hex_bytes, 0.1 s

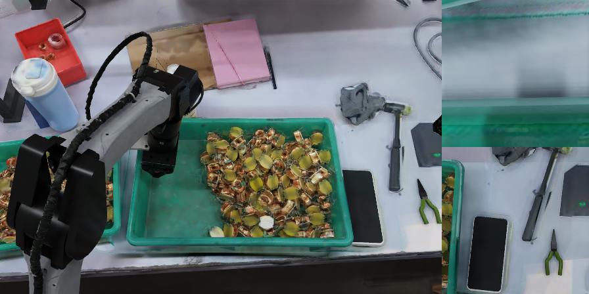R 365 442 272, -4 89 46, 100 2 6, 93. L -136 698 336, -22 97 -4, 4 5 100, 57. Camera 753, 0 88 47, 100 0 0

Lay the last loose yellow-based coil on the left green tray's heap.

8008008008008008000007F080E8217F17F7800607
